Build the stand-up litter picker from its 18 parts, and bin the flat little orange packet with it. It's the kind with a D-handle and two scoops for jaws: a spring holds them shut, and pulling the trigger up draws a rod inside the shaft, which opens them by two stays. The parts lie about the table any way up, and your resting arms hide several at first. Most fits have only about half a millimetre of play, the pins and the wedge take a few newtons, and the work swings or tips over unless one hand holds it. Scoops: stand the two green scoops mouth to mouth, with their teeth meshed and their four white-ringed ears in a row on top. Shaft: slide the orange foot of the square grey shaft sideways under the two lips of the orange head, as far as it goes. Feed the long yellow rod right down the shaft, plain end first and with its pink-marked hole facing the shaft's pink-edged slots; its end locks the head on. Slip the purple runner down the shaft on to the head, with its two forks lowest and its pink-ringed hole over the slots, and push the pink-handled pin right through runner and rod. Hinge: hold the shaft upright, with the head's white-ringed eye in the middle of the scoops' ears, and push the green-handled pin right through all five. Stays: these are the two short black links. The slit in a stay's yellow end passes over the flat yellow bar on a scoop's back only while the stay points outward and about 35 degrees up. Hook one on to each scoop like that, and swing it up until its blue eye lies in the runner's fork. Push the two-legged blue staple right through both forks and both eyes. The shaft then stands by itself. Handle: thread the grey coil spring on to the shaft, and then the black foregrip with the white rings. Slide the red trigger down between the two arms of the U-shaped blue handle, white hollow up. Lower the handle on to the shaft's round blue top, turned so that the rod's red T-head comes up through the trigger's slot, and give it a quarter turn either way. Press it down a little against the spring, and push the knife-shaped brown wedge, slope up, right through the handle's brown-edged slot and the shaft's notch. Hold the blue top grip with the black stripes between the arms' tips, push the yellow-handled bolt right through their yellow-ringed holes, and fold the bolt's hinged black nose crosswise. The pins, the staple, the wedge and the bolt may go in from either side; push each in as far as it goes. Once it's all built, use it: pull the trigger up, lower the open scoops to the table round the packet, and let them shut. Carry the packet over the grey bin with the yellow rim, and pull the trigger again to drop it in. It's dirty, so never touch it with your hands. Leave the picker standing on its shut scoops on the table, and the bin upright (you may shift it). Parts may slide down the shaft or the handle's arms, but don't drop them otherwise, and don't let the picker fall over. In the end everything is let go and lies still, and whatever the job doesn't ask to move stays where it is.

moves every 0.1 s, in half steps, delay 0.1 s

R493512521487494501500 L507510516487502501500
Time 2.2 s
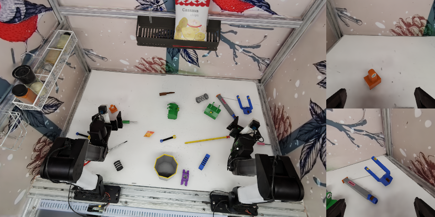C558 R606701357545513588588512454089 L435709374504528596600498496089

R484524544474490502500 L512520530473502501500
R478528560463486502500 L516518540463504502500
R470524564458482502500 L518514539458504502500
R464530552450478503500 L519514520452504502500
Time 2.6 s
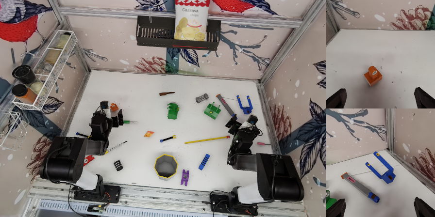C558 R605703365541524588589508456089 L436710381504540592600499496089

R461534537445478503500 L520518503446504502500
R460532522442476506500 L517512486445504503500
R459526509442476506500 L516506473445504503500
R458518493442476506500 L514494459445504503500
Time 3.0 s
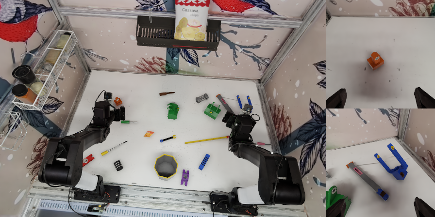C558 R600706371532546583593501464089 L438710383505560580600500495089

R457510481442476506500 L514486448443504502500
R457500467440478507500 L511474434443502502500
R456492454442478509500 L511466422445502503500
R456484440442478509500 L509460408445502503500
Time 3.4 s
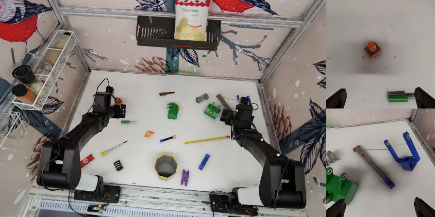C558 R595705371522566571596497473089 L440705378505577563600500493089

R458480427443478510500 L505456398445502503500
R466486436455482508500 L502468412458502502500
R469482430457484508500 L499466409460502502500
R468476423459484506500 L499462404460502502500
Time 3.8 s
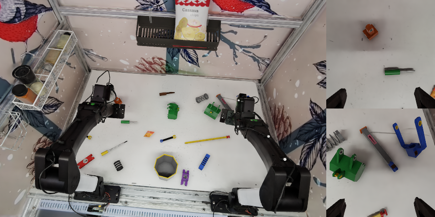C558 R591702363515581556598496480089 L440699368504589546600500492089

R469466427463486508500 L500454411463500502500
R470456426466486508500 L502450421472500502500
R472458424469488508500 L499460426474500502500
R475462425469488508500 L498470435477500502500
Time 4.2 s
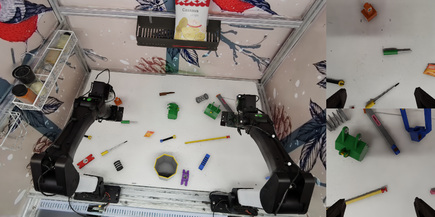C558 R588697355510590543599497485089 L440693359503594533600500492089

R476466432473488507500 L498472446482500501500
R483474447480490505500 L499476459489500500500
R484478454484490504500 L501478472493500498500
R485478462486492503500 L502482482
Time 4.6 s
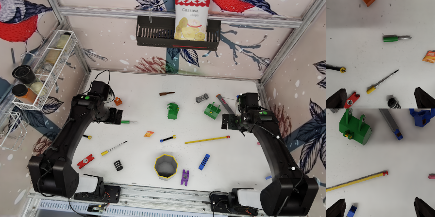C558 R586694347506594533599498488089 L440691353502597526600500491089

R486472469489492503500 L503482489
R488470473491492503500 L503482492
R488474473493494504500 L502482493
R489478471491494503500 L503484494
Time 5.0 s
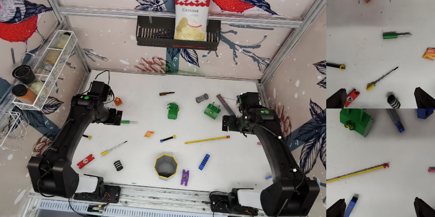C558 R585692344505596529599499489089 L440691352502597525600500491089

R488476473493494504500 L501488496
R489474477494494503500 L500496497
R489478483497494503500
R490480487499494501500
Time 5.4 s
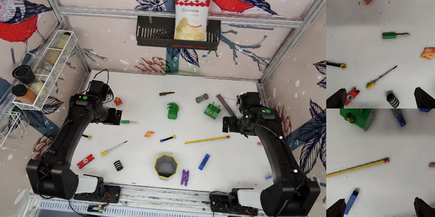C558 R585691342504597525599499489089 L440689352503597525600499491089

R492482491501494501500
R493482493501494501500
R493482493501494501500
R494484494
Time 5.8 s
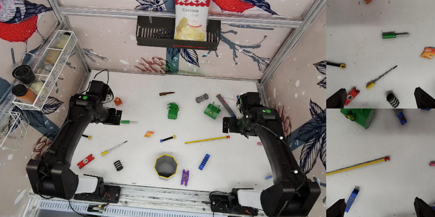C558 R584690341503597525600499490089 L440689352503597525600499491089

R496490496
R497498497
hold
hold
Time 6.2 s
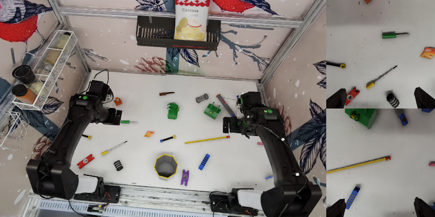C558 R584689340502597526600500492089 L440689352503597525600499491089

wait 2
L528506506506504500500
L556512512510506499500
L579518519513508496500
L580524523514506495500
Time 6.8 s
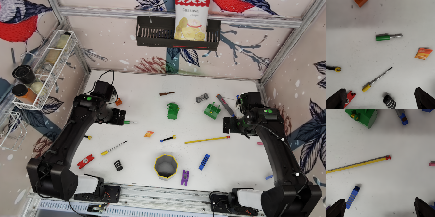C558 R584689340502597526600500492089 L449690352506596528599498485089

L577524528517504495500
L553520527514500497500
L555524528513500499500
L562526530513500499500
